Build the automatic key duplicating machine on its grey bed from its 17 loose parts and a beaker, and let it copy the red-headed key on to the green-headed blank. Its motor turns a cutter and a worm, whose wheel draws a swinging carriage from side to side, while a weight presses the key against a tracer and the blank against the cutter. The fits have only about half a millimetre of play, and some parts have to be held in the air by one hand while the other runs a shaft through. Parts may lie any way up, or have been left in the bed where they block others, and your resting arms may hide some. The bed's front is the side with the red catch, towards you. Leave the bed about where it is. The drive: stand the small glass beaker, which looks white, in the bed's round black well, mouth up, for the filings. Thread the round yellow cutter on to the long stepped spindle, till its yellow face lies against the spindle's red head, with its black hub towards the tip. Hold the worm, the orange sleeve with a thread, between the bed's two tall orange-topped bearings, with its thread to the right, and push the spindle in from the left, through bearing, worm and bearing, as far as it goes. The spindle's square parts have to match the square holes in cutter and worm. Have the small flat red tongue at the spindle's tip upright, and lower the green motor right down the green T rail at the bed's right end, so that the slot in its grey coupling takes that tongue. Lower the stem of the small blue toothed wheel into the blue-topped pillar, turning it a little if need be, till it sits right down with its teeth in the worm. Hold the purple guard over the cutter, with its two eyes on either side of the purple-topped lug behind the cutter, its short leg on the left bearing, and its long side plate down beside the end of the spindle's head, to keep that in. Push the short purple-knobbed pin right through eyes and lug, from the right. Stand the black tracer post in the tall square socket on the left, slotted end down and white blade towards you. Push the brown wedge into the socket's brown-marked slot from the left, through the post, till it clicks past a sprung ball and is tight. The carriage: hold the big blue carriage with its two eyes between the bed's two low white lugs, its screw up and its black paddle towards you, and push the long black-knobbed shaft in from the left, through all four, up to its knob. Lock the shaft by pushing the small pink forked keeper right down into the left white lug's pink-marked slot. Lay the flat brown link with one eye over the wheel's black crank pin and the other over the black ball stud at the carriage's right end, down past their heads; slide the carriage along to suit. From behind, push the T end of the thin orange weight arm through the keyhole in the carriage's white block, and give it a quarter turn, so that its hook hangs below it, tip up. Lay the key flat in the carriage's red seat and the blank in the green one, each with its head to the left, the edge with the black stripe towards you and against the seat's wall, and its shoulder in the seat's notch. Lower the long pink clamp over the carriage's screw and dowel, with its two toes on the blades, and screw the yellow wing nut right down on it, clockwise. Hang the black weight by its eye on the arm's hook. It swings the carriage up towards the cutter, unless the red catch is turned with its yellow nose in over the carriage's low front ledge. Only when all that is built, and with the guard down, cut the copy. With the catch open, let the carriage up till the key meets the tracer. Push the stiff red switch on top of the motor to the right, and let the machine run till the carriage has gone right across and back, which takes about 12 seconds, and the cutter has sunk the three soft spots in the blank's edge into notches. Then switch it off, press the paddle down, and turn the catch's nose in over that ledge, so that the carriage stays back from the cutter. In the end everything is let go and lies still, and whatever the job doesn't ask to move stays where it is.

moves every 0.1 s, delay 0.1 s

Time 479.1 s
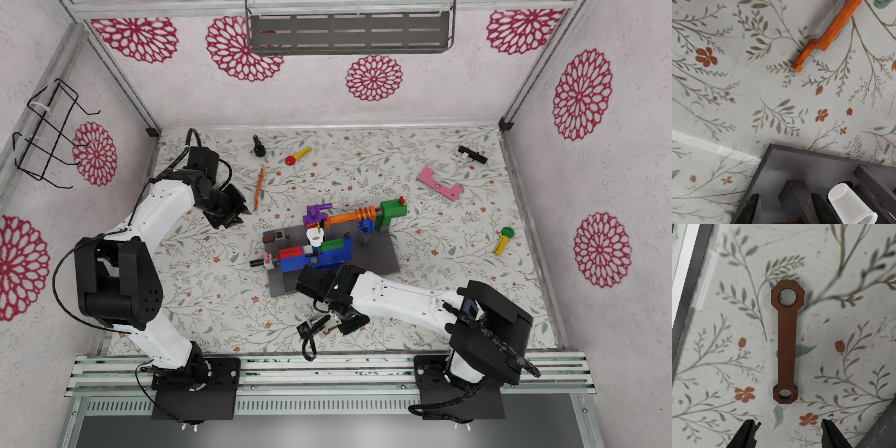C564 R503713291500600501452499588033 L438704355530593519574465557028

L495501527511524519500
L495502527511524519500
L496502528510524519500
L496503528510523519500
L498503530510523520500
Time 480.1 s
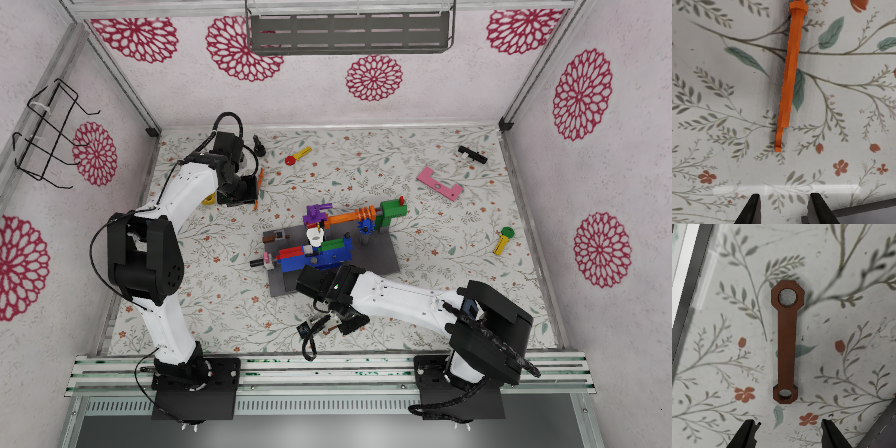C564 R503713291500600501452499588033 L437708370508596525599490508028

L501501520507510509500
L501501518506507507500
L501500517506505505500
L501501517505505505500
L502503517505505505500
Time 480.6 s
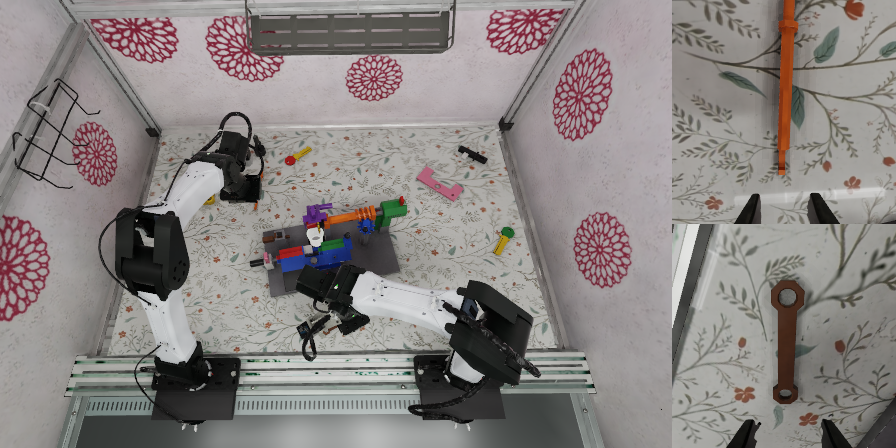C564 R503713291500600501452499588033 L438711373504596527600496499028

L502503516505504504500
L502500514505503504500
L501497513505503503500
L501496512505502503500
L501496512504502503500
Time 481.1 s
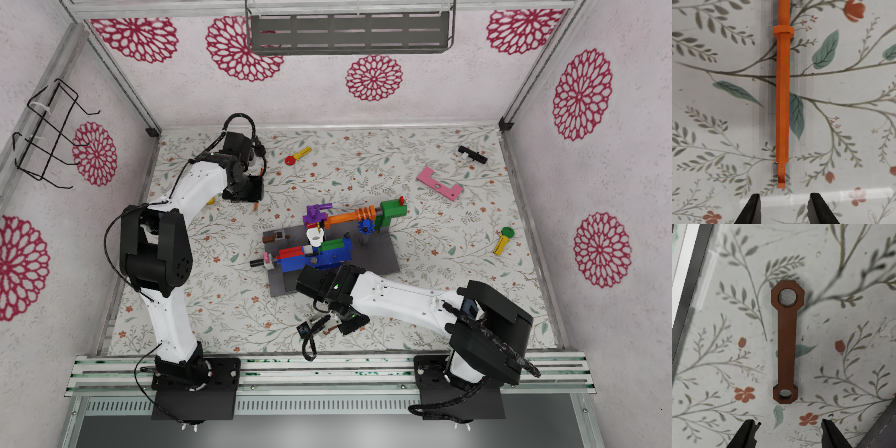C564 R503713291500600501452499588033 L438713374503596527600498497028

L500496511504502503500
L500496511504502503500
L500497508503501502500
L500498506
L500499504
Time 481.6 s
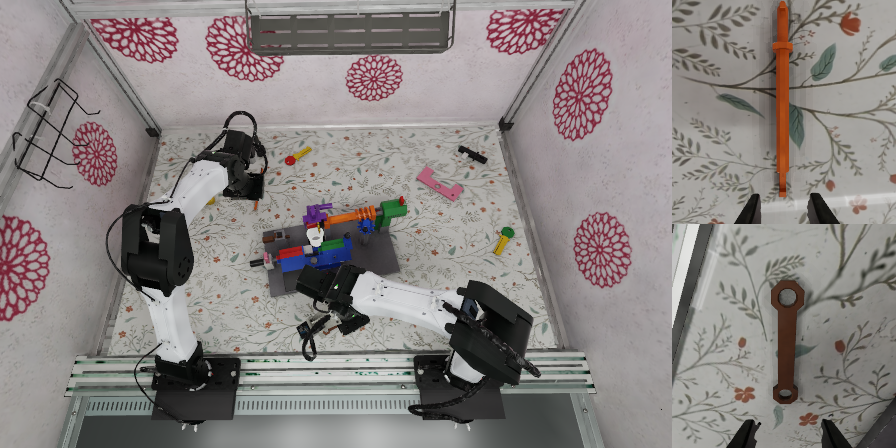C564 R503713291500600501452499588033 L438712377502595530600500495028

hold
hold
hold
R497509500501501501500
R495516501501501502500
R496517501
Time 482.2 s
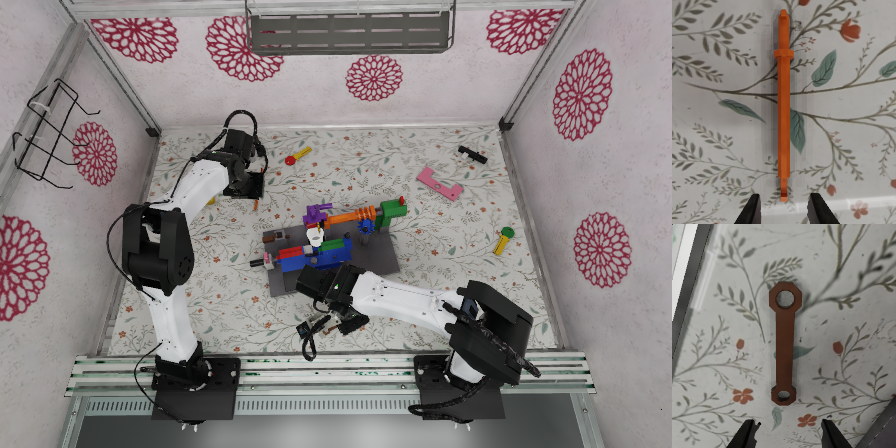C564 R503714291499600501452498588033 L438712377501595531600500495028

R498519501
R500520500
R502519499
R502518499499501497500
R500516500
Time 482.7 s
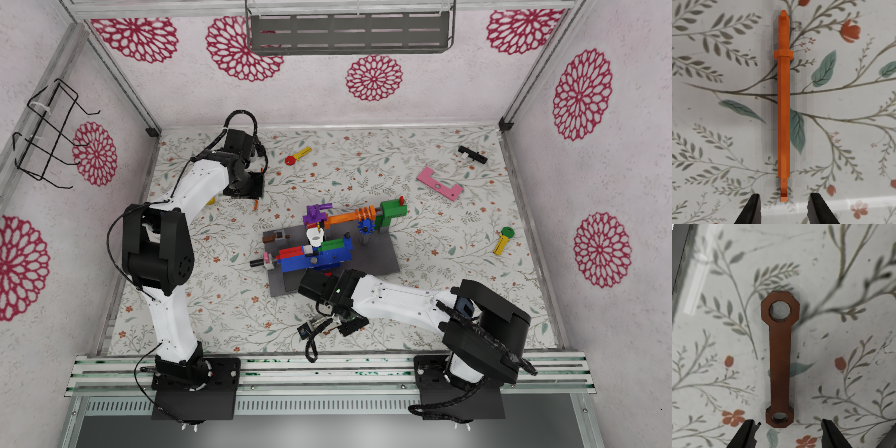C564 R503718291497600502452496588033 L438712377501595531600500495028

R501517499
R503517498499501497500
R505517497499501497500
R506517497499501496500
R505515497499501496500
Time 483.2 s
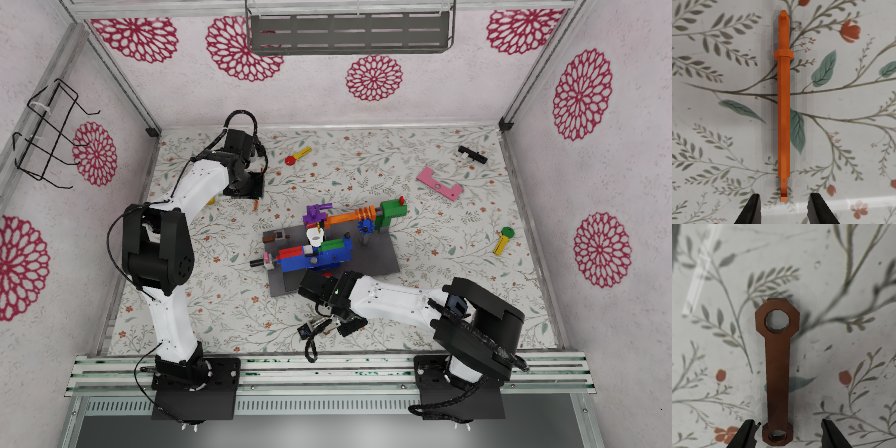C564 R502722291497600502452497588033 L438712377501595531600500495028

R504512498499501497500
R504510498499501497500
R504509498499501497500
R504509497499501497500
R504508497499501497500
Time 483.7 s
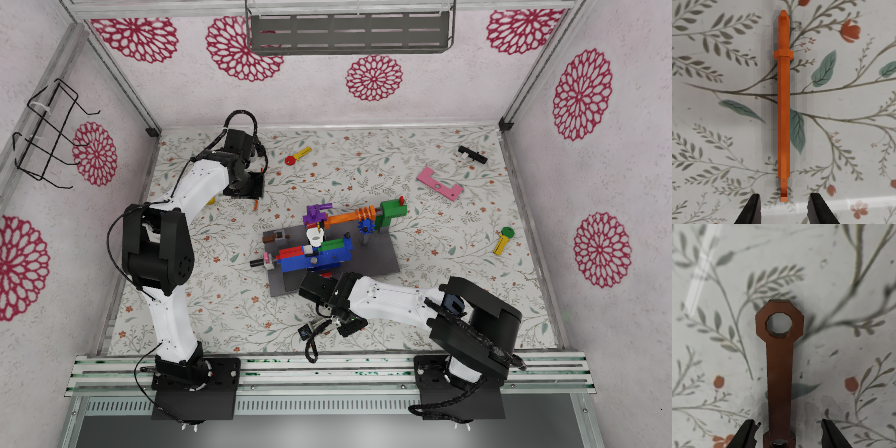C564 R503723291497600502452497588033 L438712377501595531600500495028

R504507497499501497500
R503504499
R501502500
hold
hold
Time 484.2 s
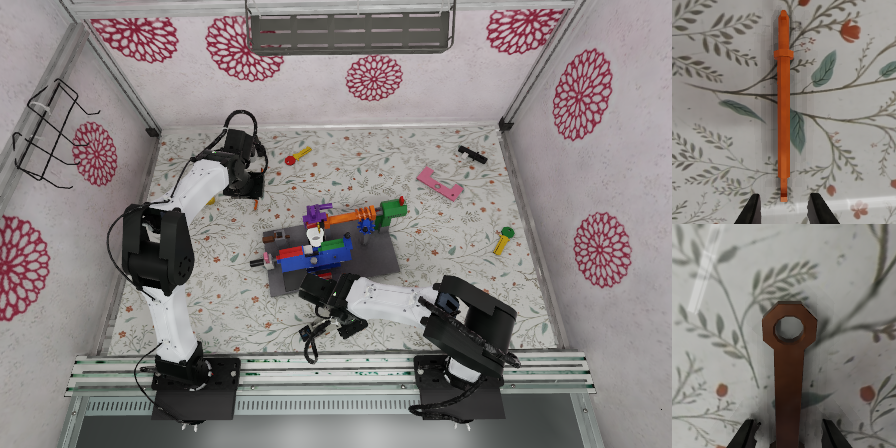C564 R503725291500600501453499588033 L438712377501595531600500495028

R501500500500500500467
R501500500500500500467
R501500500500500500487
R501500500500500500490
R500500500500500500490
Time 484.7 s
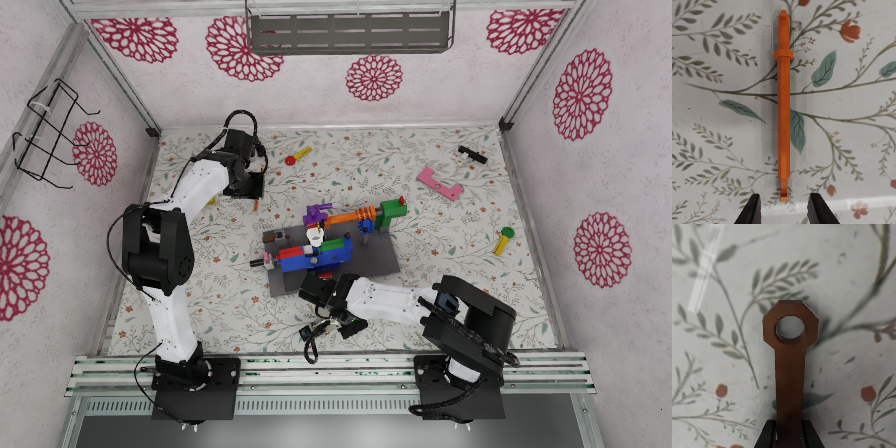C564 R503725291500600501453499588011 L438712377501595531600500495027

R501500500500500500490
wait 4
R507489498499500497490
R513478495497500495490
R512460505499500494490
R505444516501500495490
R497434535504500498490
R500434545505501498490
R510438548505501495490
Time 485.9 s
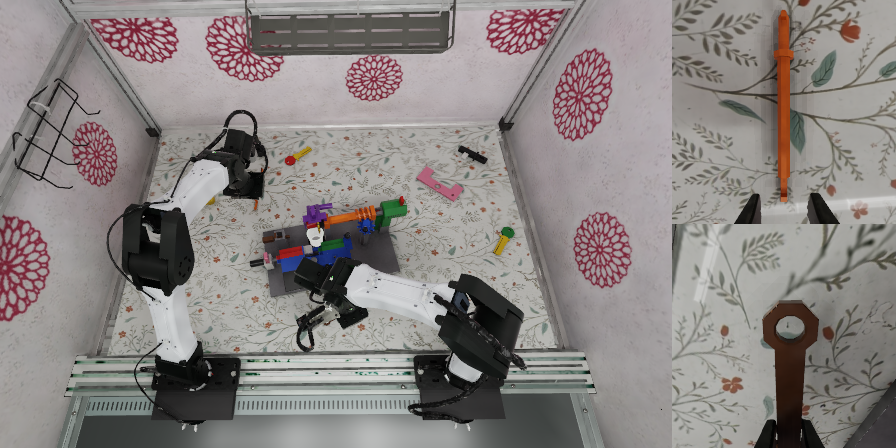C564 R504711296504600502455500589011 L438712377501595531600500495027

R517443547504501492490
R524448546502500490490
R530453545501501488490
R536455544500501488490
R538455543500501488490
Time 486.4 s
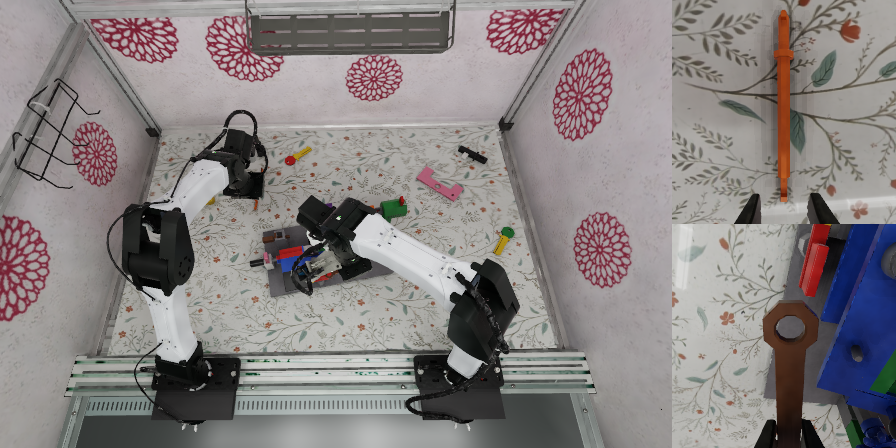C564 R507690318508599509462495592011 L438712377501595531600500495027

R536464537499500489490
R532473528498500490490
R526483518497499492490
R516492514497499494490
R509498513498499496490
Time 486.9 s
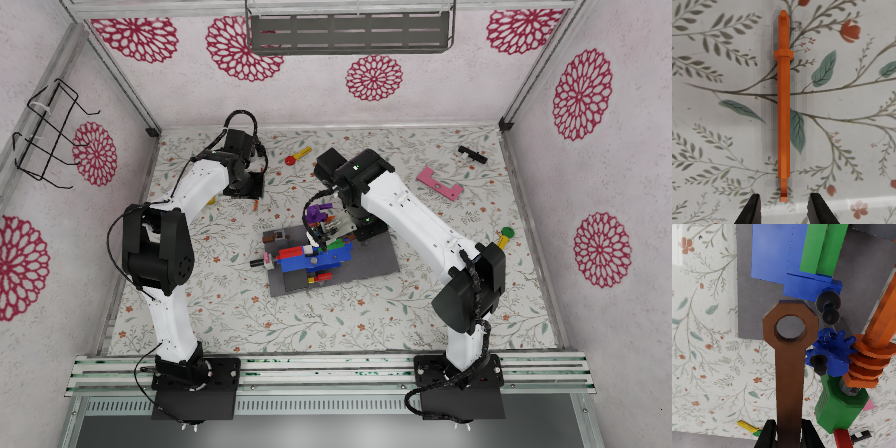C564 R517679333517598510466497594011 L438712377501595531600500495027

R505501512498499497490
R504502511499499497490
R504499510
R503498509
R501499508
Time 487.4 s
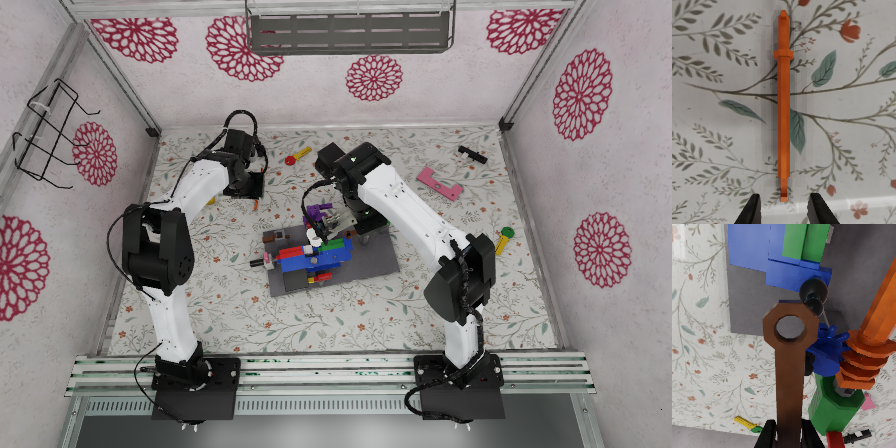C564 R518682336520598508467499594011 L438712377501595531600500495027

R500500509
R499502510
R499501510
R499499509
R500496509
